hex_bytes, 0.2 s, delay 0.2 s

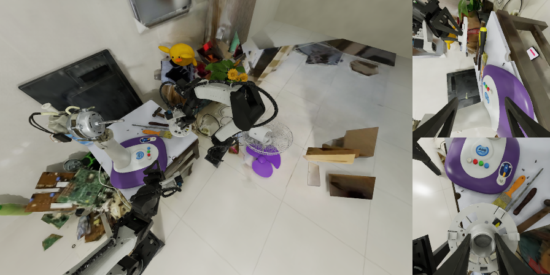R -139 574 401, -48 83 -28, -56 -4 83, 39. L -217 588 172, -9 34 94, 6 94 -33, 77. Camera 700, 0 87 49, 100 0 0

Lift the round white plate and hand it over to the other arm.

7FD80580280A7FC7FEFFF87684895280B8DD9174C5
